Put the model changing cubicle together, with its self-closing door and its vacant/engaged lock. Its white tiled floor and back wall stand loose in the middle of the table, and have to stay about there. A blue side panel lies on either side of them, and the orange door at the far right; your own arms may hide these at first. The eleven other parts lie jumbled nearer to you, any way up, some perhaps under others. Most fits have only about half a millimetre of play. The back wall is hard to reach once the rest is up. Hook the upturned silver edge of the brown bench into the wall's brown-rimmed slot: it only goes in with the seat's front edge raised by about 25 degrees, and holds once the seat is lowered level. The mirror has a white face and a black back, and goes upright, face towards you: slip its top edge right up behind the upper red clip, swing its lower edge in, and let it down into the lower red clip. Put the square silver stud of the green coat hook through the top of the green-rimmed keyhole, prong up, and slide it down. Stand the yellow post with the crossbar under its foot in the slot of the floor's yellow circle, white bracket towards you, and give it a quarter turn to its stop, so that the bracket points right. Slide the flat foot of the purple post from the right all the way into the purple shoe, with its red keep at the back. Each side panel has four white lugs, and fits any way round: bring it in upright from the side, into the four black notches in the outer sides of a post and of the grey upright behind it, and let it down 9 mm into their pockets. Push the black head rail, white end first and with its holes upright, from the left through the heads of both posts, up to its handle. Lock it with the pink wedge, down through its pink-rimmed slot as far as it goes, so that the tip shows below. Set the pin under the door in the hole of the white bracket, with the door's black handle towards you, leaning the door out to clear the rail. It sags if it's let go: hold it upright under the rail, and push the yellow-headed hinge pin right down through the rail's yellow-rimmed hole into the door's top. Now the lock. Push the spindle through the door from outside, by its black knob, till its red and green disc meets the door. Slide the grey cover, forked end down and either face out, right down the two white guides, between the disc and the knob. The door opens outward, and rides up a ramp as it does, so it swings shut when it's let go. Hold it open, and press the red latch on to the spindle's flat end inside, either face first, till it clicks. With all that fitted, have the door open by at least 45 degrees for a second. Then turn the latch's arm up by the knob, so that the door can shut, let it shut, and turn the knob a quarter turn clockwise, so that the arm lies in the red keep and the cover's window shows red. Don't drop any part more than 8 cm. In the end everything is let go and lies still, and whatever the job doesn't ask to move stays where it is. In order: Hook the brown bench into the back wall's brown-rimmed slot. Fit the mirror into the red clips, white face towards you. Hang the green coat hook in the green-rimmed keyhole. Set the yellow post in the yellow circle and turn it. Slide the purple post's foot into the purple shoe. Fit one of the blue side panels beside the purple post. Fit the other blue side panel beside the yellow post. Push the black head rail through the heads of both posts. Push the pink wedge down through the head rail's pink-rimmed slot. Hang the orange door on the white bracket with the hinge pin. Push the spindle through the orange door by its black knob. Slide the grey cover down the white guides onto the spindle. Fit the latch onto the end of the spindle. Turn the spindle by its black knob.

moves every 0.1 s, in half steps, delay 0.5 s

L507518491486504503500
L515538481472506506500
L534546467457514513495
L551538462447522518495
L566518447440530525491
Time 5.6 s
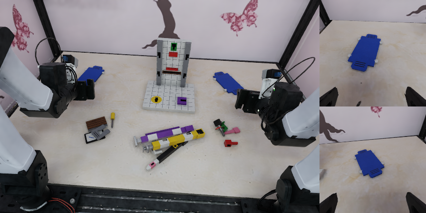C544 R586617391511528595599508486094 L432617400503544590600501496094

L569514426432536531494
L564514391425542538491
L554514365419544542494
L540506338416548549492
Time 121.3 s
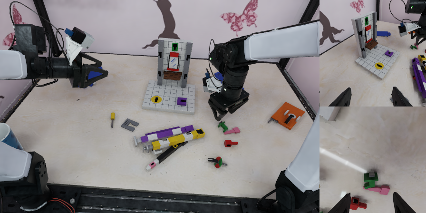C544 R561627367515598509585482550059 L460587381582533546547506412058

hold
hold
R496512502498496504500
R496524506495492508500
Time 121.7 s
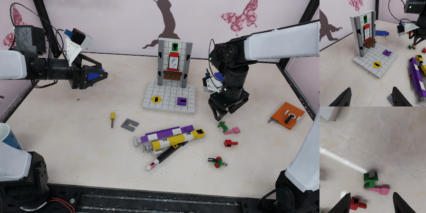C544 R561627367515598509585482550059 L460588380583534545547502412058

R499540508491492511500
R501554508491494513500
R504552506495496508500
R506548502496498506500
R505538492
R507532485494498502500
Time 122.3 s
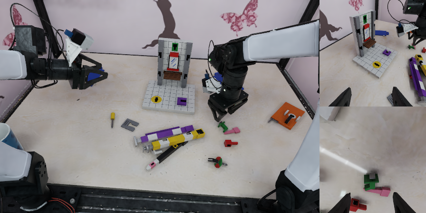C544 R560629367515599507584484551059 L460588380583534544546503411058

R507522485
R505516488
R505514488
R505514488
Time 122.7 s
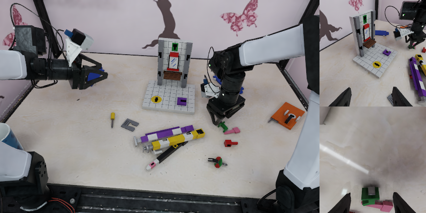C544 R561635368512599505584487552059 L460588380583534544546503411058

R507514487
R507514485
R505510488
R503506492
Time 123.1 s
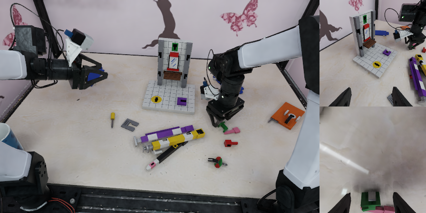C544 R561637368512599505584487553059 L460588380583534544546503411058

hold
hold
hold
hold
R500500500500502500460
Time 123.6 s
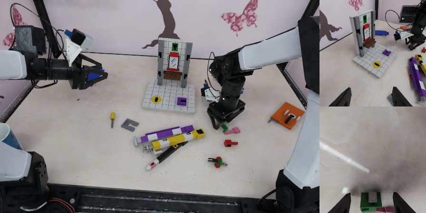C544 R561639367511599503584489553059 L460588380583534544546503411058

R500500500500502500460
R500500500500502500460
R500500500500500500475
R500500500500500500475
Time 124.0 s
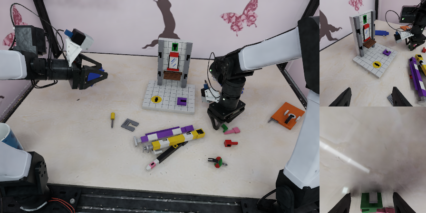C544 R561639367511599502584489554059 L460588380583534544546503411058

R500500500500500500475
hold
hold
hold
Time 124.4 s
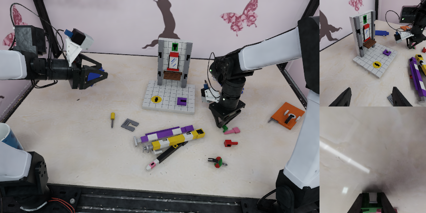C544 R561639367511599502584489554025 L460588380583534545546503411058

hold
R502494496 L509510511488488501500
R503488492498500498490 L516518521476474500500
R503472488496502498490 L546530527460458497500
R501456486494504498490 L570534527449444494500
R489432491496516506490 L598526517445430486491
R474408502501528516490 L607514512444416478491
R445394512504554532490 L608494496449410464489
R423390514503574544490 L601478486456402451494
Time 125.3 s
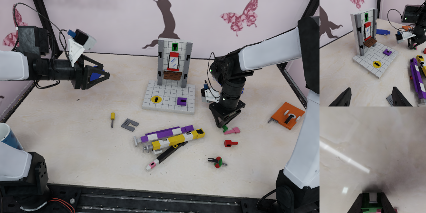C544 R561639366511599502584490554025 L462590381581537546550498413058

R400394510492596557490 L589460463463404435493
R384396507481610568490 L582442444468406420500
R378386501470612575490 L569436438472418418500
R376376500462608577490 L564430443478428417500
